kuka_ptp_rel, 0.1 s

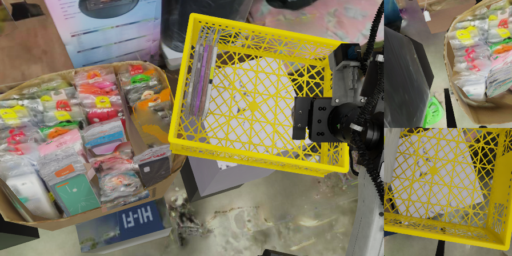R joints -13 77 99 -84 -5 -12, 274 -359 303, 47 -2 -88, -1 -100 1, 94. L joints 10 77 90 -82 8 11, 275 337 260, 38 -7 -92, -5 -100 5, 41. Camera 51 -79 928, 30 -8 -95, -3 -100 8

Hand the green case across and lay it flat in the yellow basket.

L: PTP_REL {A1 -1.39, A2 -0.25, A3 -2.44, A4 1.39, A5 1.06, A6 0.25}
L: GRIP(40.1)
